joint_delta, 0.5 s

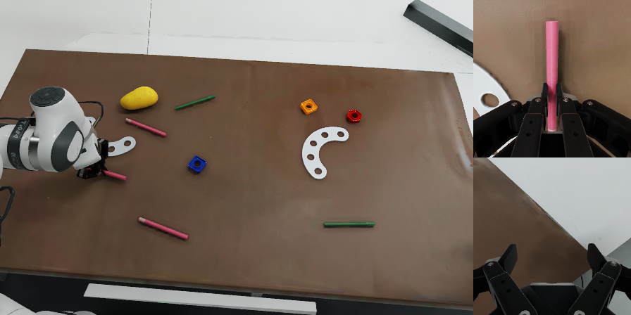R joints 8 -18 -53 -132 -16 119 13, 328 -752 157, 0 0 -100, -72 -69 0, 87. L joints -25 -4 23 -147 3 142 102, 446 415 22, -1 0 -100, -97 25 1, 11. Camera 14 -5 929, 48 2 -87, 6 -100 1

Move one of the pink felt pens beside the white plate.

R500500500500500500500501 L501522503506489522524489
